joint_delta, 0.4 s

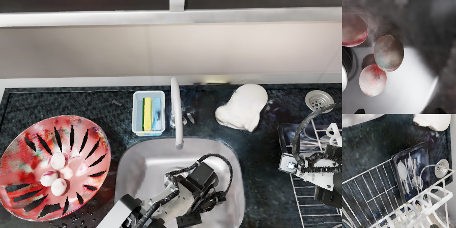R joints -14 77 98 -83 -5 -87, 276 -283 312, 47 -3 -88, 85 -26 46, 56. L joints -41 124 71 -33 1 36, 285 -21 -55, 5 -5 -100, -98 -22 -4, 62. Camera 77 19 912, 49 0 -87, -2 -100 -1

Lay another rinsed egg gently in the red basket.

R500500500500500500501 L510508525512523522501
